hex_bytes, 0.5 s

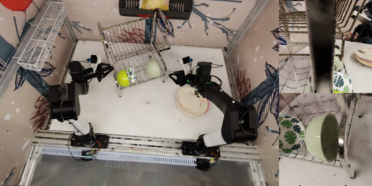R 204 782 534, -69 44 57, 72 37 58, 40. L -144 736 547, 93 0 37, 37 -1 -93, 18. Camera 951, 1 88 47, 100 -1 0

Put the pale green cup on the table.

89783386988C85886E8D9800800800800800800FFF
